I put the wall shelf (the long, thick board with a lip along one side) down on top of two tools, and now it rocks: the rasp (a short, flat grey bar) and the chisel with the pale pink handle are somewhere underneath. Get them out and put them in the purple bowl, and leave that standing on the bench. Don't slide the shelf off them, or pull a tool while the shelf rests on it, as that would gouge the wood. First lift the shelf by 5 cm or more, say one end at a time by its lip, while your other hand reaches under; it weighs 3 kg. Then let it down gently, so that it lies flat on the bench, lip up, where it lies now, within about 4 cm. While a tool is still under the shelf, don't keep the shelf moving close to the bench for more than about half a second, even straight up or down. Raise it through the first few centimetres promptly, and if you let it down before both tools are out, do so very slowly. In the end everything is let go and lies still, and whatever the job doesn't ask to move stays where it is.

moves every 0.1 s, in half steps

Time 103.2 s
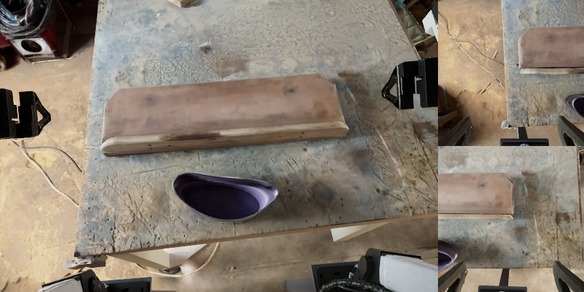C564 R573605324494588546600502509093 L412604311495588547600502507093

R472510502502486502500 L516520497502504500495
R442522504502474504500 L531542492504506500495
R436524503504470504500 L535544489506508500500
R426522503506466506493 L537536491512506499495
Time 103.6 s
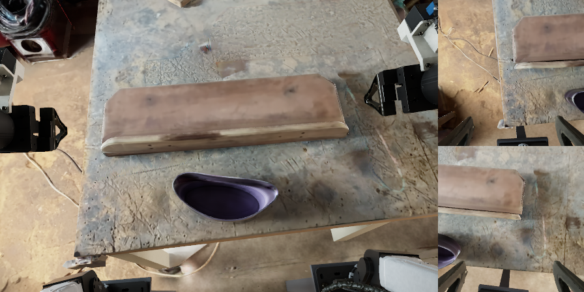C564 R566609325489589544598503519092 L417612309498589545600501502088

R422516506510462505493 L536532497516506501495
R428514505510466505500 L534530499514504501500
R424516506511464507495 L534534499514504499495
R420518506511462507500 L534536501514504499495
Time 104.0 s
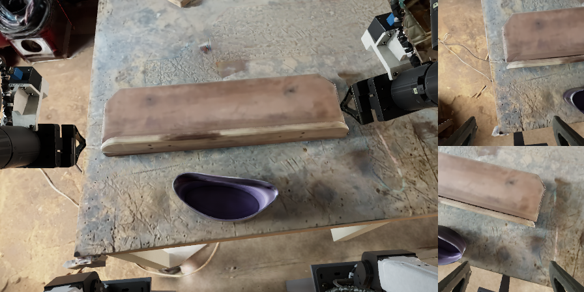C564 R555614325479588543593504536083 L424619307501587548600500498082

R428514505511464507500 L530532500512504499500
R424516506511462507500 L534534499514504499494
R420518506511462509500 L536536501516504501494
R426516503509464507500 L532534500514504499500
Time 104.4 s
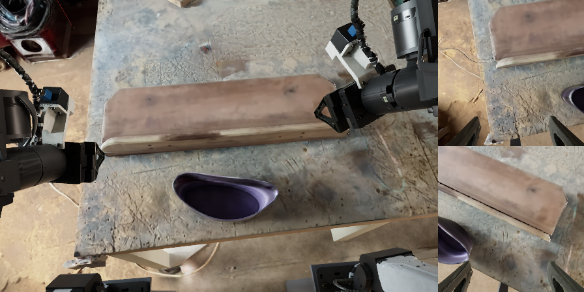C564 R544618326470586541585505552082 L430628305504586551600500492076

R422518506509462509493 L532534500514504499495
R418522508509460509493 L534534503514502499495
R424526508505464508500 L532532502512502499500
R420528506505462508500 L534534501512502499495
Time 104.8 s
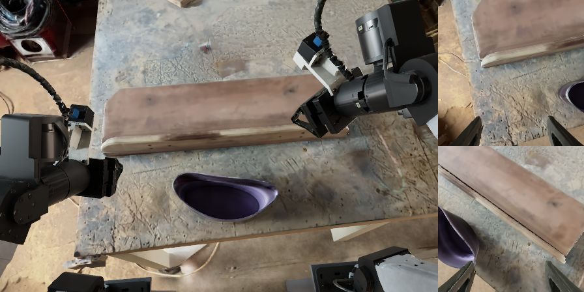C564 R533621327460584537575506566076 L436636303507585553599500487070

R416526506507460508500 L532538504514502499495
R424522504507464508500 L530534502514502499500
R420526504507460508492 L534536501514502497494
R418528504507458510492 L534534503516502497494
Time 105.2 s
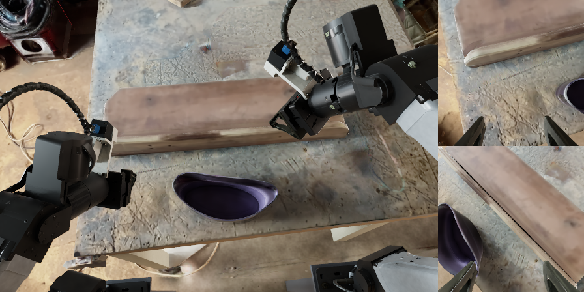C564 R522625328453582531562506579070 L442644302509583555598500482063

R424524502505462508500 L532530504514500497500
R420528500505460508500 L517514507512498497500
R416526500505458510500 L503494514512494497500
R424520502507462510500 L497486514510494497500
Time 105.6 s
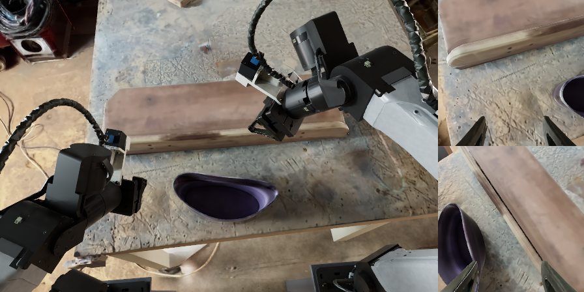C564 R510631328446581522546506589068 L446648301511581557598500480062

R420520502507462510493 L497490510508494499500
R414514502509460511493 L496492506506496500500
R418510502509462511500 L496494504504496500500
R412510504507462512500 L498496502
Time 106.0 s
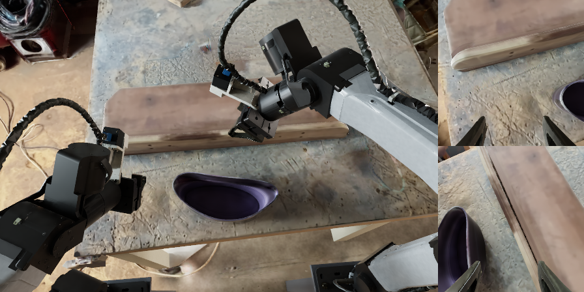C564 R499636328442580514530506595061 L446647302511580559598500482062

R412512504507462512500
R404514503507460512500
R402520499507462512500
R402520497505466510500
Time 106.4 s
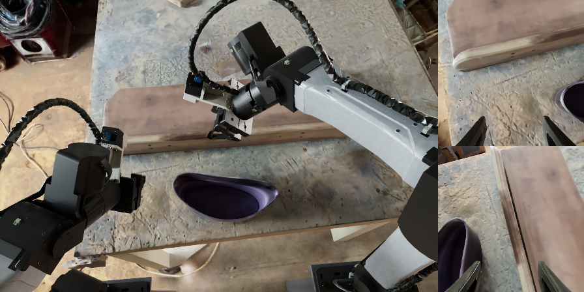C564 R486641330438578505514504599061 L445647302510580559599500483062

R408518499505470510500
R428510499505476510500
R440508498503480508500
R448506496501482508500
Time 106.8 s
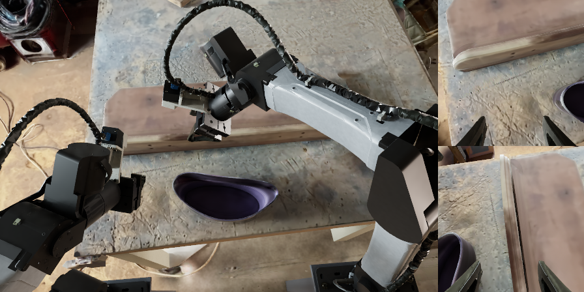C564 R476644331436577501503502600061 L445647302510580559599500483062

R448506496501484508500
R453510491498484506500
R459508491498486504500
R465506493498488504500
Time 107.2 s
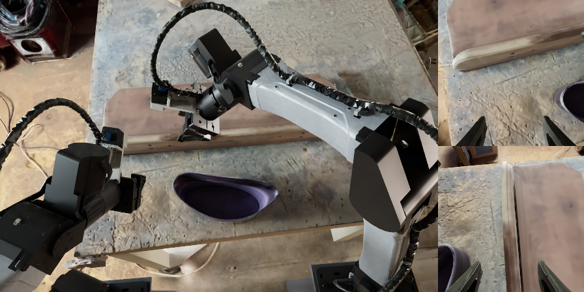C564 R470646331435576498498501600061 L445647302510580559599500483062

R469504492498488504500
R473504490498488504500
R473506490498488504500
R473508488496490504500
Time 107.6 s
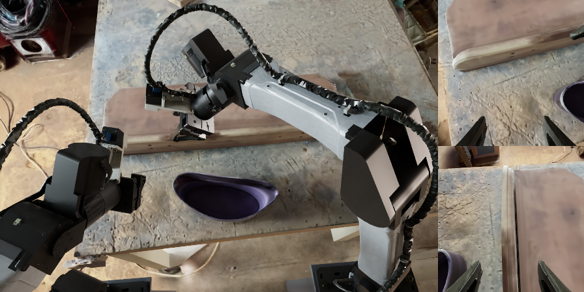C564 R467647332435576497496500600061 L445647302510580559599500483062

R477506488496490504500
R481502489496492504500
R485498491496492504500
R487496491498494504500
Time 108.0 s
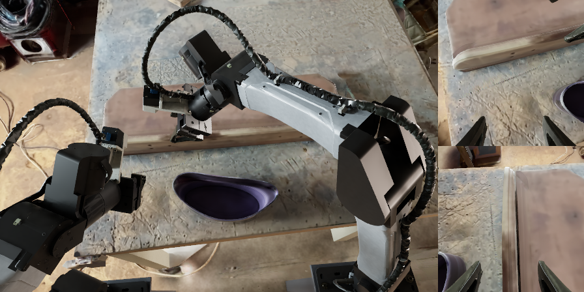C564 R466648331435576496494500600061 L445647302510580559599500483062

R487498491496494504500
R489500489496494502500
R491502491496494502500
R495502492
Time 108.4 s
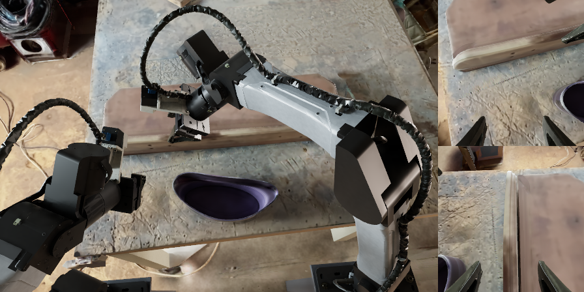C564 R464647331434575494492501600061 L445647302510580559599500483062

R500502494
hold
hold
hold
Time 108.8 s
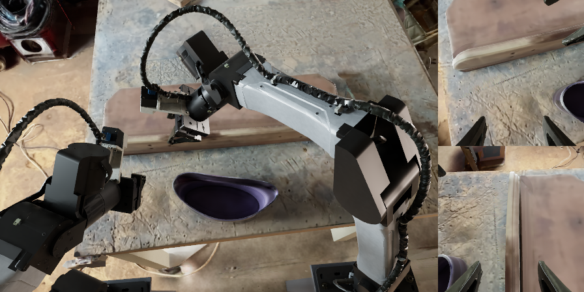C564 R464647330434575493491502600061 L445647302510580559599500483062

hold
hold
R496522500500502498500
R494538500498504498500
R492550501
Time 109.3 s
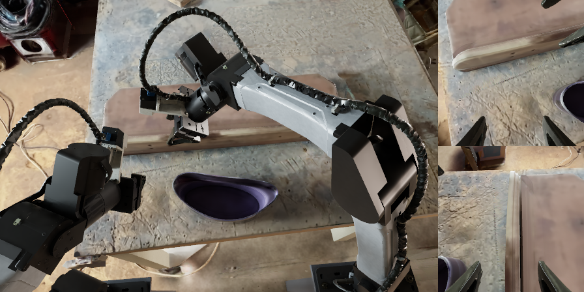C564 R464649330434575493491502600061 L445647302510580559599500483062

R494556500498506498500
R498542502498506498500
R498532506500506500495
R499526510500506500495
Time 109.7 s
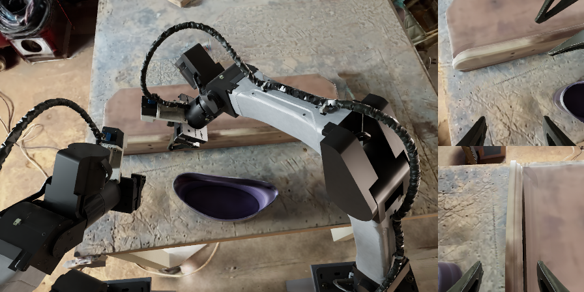C564 R463655330434575492491503600058 L445647302510580559599500483062

R501530508
R503534508
R504534506
R504532506
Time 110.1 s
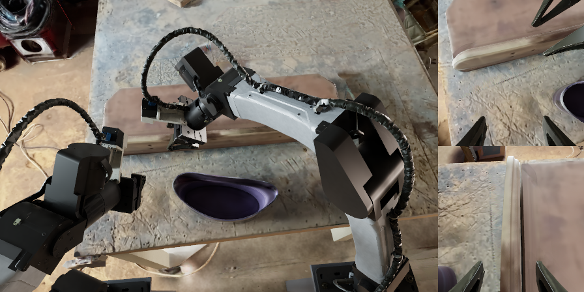C564 R462658330434575492492503600057 L445647302510580559599500483062

R504530506
R506524506
R506520506
R506514504
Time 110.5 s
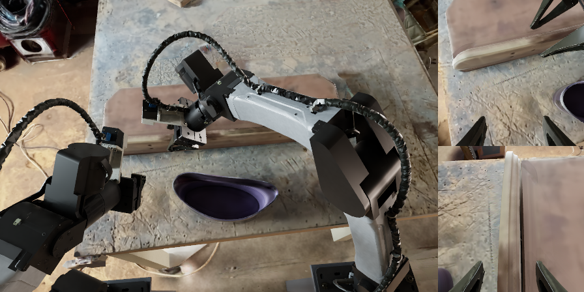C564 R462659331434575492492503600057 L445647302510580559599500483062

R508514503
R508514503
R508514503
R508512503
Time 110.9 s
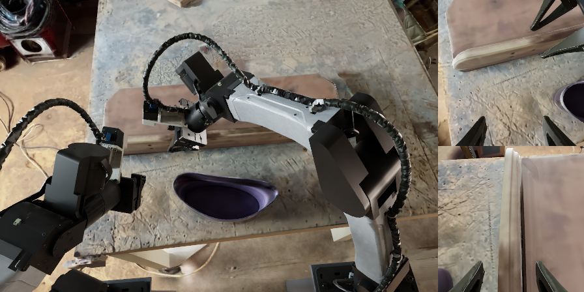C564 R462660330434575492492504600057 L445647302510580559599500483062

R504508506
R502504506
R502502504
hold
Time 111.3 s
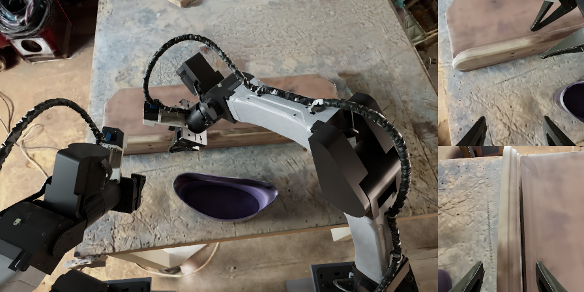C564 R462661331434575493493504600057 L445647302510580559599500483062

hold
hold
hold
R500500500500500500460
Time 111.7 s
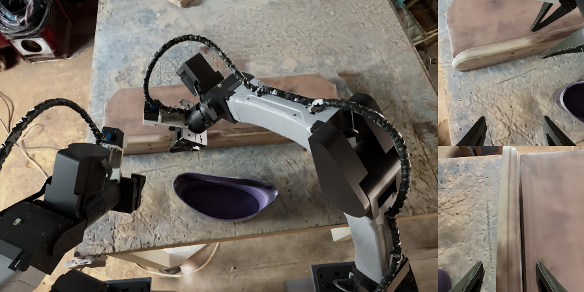C564 R462661331434575493493503600048 L445647302510580559599500483062

R500500500500500500460
R500500500500500500462
R501500490496498498481
R501500490496498498482
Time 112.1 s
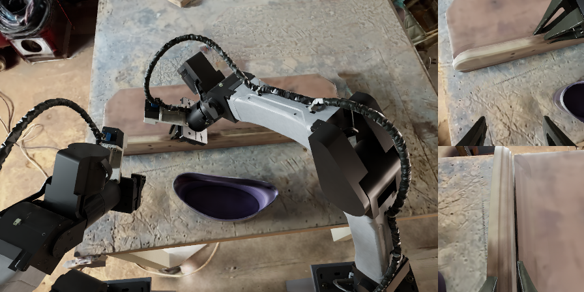C564 R462661332434575495495501600019 L445647302510580559599500483062

R503500490496498498482
R490470505502498506490
R479440520509496513490
R477440520509496513490
R479442518507498514490
R479444516507498516490
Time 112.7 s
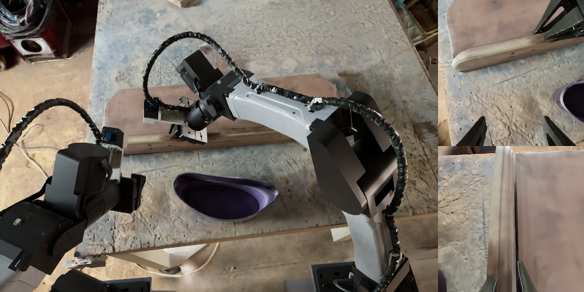C564 R462661333435576494493502600019 L445647302510580559599500483062

R479444516509500515490
R479444514509500515490
R477444514507500516490
R479444516507500516490
R479444516507500516490
R479448512507498516490
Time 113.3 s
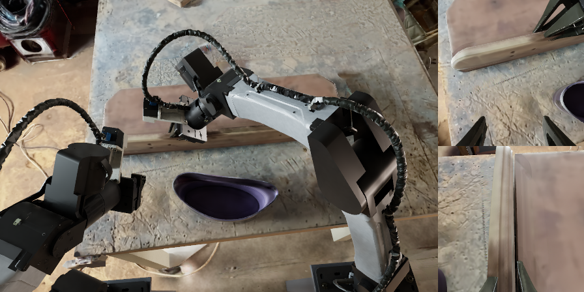C564 R462660333435576495493502600018 L445647302510580559599500483062

R479452510507498516490
R481454509507498516490
R481454511507498516490
R481454509507498516490
R481456509507498516490
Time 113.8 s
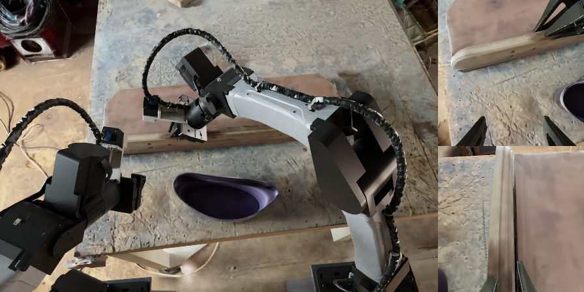C564 R462660333435576494493502600018 L446647302510580559599500483062

R481458509509498515490
R481458509509498513490
R491412515504498524490
R502366522501498534490
R510324525495496544490
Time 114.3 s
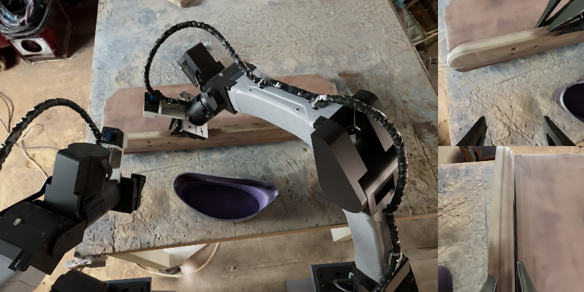C564 R463656334433573491493506600018 L446647302510580559599500483062

R508340521501496540490
R518318521501496544490
R513348509507494536490
R511342519509492537490
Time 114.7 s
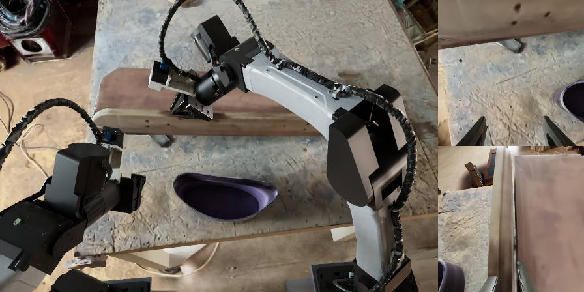C564 R465644339424564488496514599018 L446647302510580559599500483062

R508334531511490541490
R502348524515488537490
R499348540519494541490
R496362554523496540490
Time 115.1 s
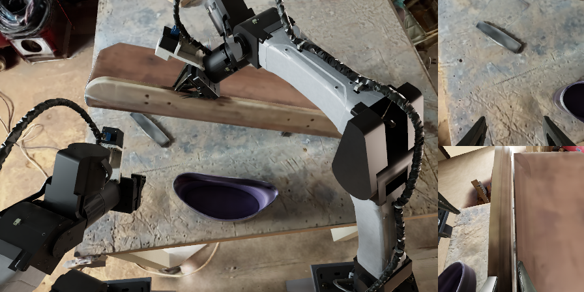C564 R468629344418556488500521598018 L446647302510580559599500483062

R501364568525500542490
R504358576527502544490
R512350579529504546490
R506368558531498542490
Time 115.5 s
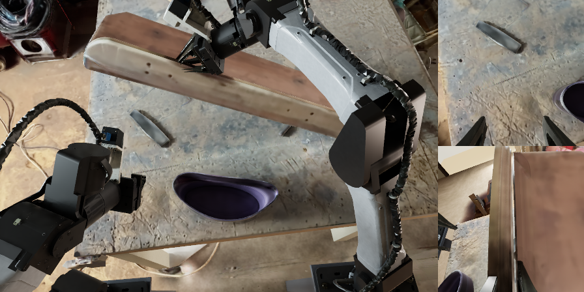C564 R471620355413549494508524597018 L446647302510580559599500483062

R508366558533500542490
R511364561535500542490
R511356571537502543490
R506368558539498541490
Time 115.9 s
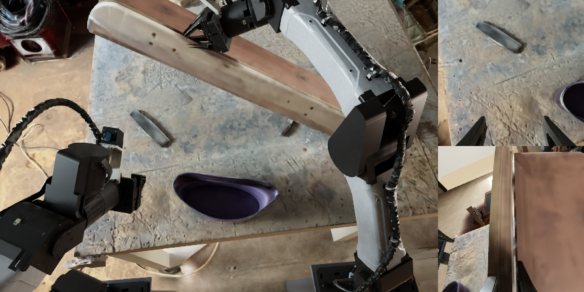C564 R474613365409542502515528595018 L446647302510580559599500483062

R500378552545500537490
R489386543547500533490
R481394542548500529490
R479398544550502526490
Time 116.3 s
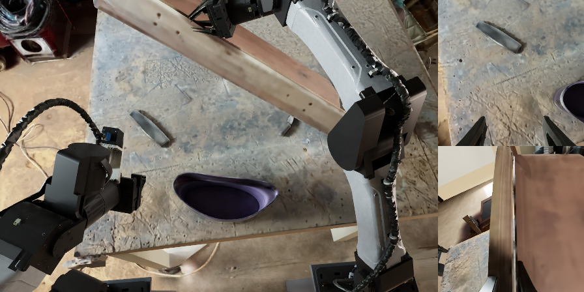C564 R476611371408538507520530593018 L446647302510580559599500483062

R480398534552500526490
R484402525550504522490
R485406519549506518490
R487414515547508517490
